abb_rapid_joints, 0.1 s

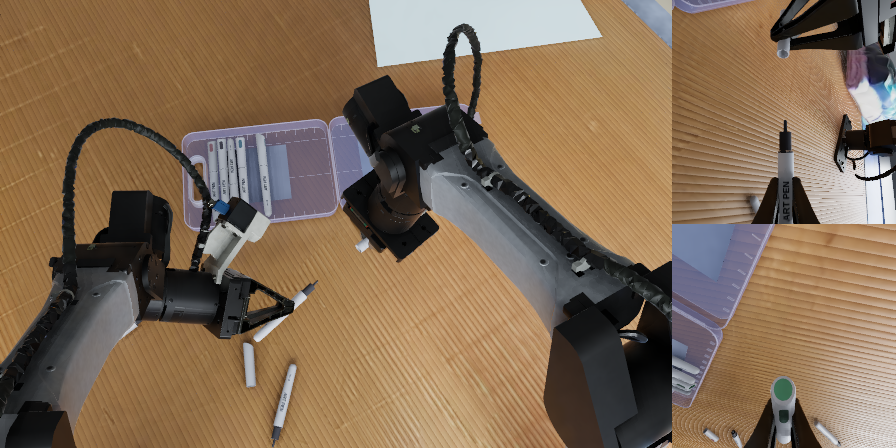R joints 23 112 91 -62 -10 78, 357 -51 84, 4 20 -98, -81 -57 -15, 12. L joints -4 98 56 -44 59 24, 278 65 98, -3 -86 -52, -49 -44 75, 11. Camera 76 22 798, 39 -4 -92, -10 -99 0
T_ROB_R: MoveAbsJ [22.7,112.3,90.9,-61.9,-9.6,77.7], vmax, fine, tool0;
T_ROB_R: g_MoveTo 11.9;
T_ROB_L: MoveAbsJ [-4.1,97.7,56.1,-44.4,58.9,23.9], vmax, fine, tool0;
T_ROB_L: g_MoveTo 11.3;

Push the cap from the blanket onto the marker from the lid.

T_ROB_R: MoveAbsJ [24.4,111.6,91.2,-63.5,-10.1,79.2], vmax, fine, tool0;
T_ROB_R: g_MoveTo 0.0;
T_ROB_L: MoveAbsJ [-4.5,97.9,55.5,-43.9,59.9,22.8], vmax, fine, tool0;
T_ROB_L: g_MoveTo 0.0;
